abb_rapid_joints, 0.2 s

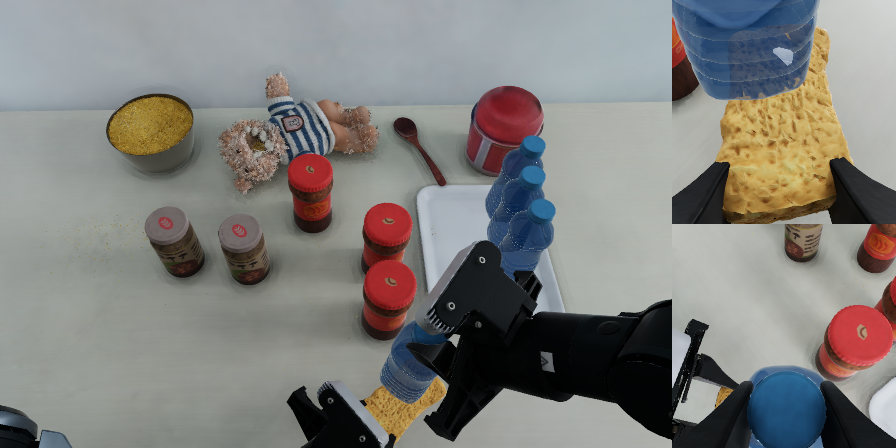R joints 50 59 -44 10 36 -11, 180 -67 245, 41 53 -74, 79 -61 1, 32. L joints -86 101 -24 -46 -40 17, 136 -26 76, 53 -62 -58, -76 -65 0, 44. Camera 12 24 702, 55 0 -84, -1 -100 0
T_ROB_R: MoveAbsJ [49.7,59.2,-43.7,9.9,36.2,-10.9], vmax, fine, tool0;
T_ROB_R: g_MoveTo 32.3;
T_ROB_L: MoveAbsJ [-85.6,100.9,-23.8,-46.4,-40.3,17.4], vmax, fine, tool0;
T_ROB_L: g_MoveTo 44.4;

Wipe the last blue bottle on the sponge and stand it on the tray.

T_ROB_R: MoveAbsJ [50.9,52.3,-39.0,8.8,40.8,-8.8], vmax, fine, tool0;
T_ROB_R: g_MoveTo 0.0;
T_ROB_L: MoveAbsJ [-85.5,100.7,-24.1,-46.8,-40.2,17.9], vmax, fine, tool0;
T_ROB_L: g_MoveTo 0.0;
